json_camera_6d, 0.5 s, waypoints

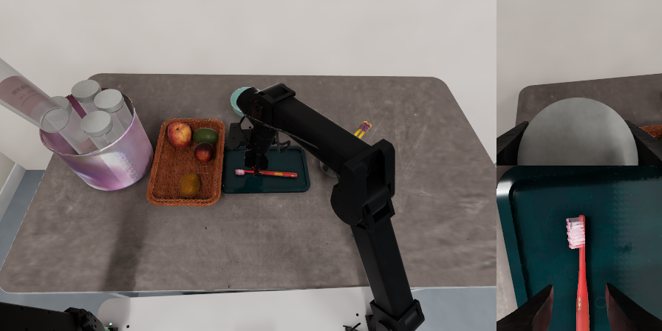R 14 -9 751, -19 51 84, 8 -84 53, 35. L -423 -175 379, 10 -53 84, 99 11 -5, 65. Camera 700, 2 -53 -85
{"right": {"position": [0.014, -0.009, 0.751], "rotation": [-0.979, -0.170, -0.115, 0.084, -0.841, 0.535], "gripper": 0.035}, "left": {"position": [-0.423, -0.175, 0.379], "rotation": [0.071, -0.841, -0.537, 0.992, 0.115, -0.049], "gripper": 0.065}}

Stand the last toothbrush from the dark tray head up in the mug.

{"right": {"position": [0.042, 0.011, 0.785], "rotation": [-0.992, -0.116, -0.044, 0.075, -0.839, 0.539], "gripper": 0.034}, "left": {"position": [-0.426, -0.147, 0.458], "rotation": [0.085, -0.882, -0.464, 0.990, 0.130, -0.064], "gripper": 0.024}}
